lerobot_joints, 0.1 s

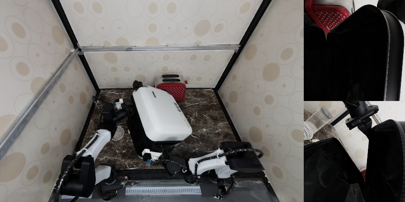R joints 89 89 32 58 59 -57, 146 54 204, 86 51 -2, 30 -46 84, 0. L joints -7 70 37 22 43 -84, 347 155 254, 65 -75 -12, 9 -8 99, 0. Camera -131 69 870, 64 -1 -76, -1 -100 0
{"right_j1.pos": 88.8, "right_j2.pos": 89.1, "right_j3.pos": 31.8, "right_j4.pos": 57.5, "right_j5.pos": 58.7, "right_j6.pos": -57.2, "right_grip.pos": 0, "left_j1.pos": -6.9, "left_j2.pos": 69.6, "left_j3.pos": 36.9, "left_j4.pos": 22.2, "left_j5.pos": 42.9, "left_j6.pos": -83.8, "left_grip.pos": 0}

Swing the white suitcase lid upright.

{"right_j1.pos": 98.9, "right_j2.pos": 80.5, "right_j3.pos": 29.0, "right_j4.pos": 44.4, "right_j5.pos": 67.0, "right_j6.pos": -47.7, "right_grip.pos": 0, "left_j1.pos": -9.0, "left_j2.pos": 69.3, "left_j3.pos": 41.3, "left_j4.pos": 19.7, "left_j5.pos": 39.7, "left_j6.pos": -85.7, "left_grip.pos": 0}
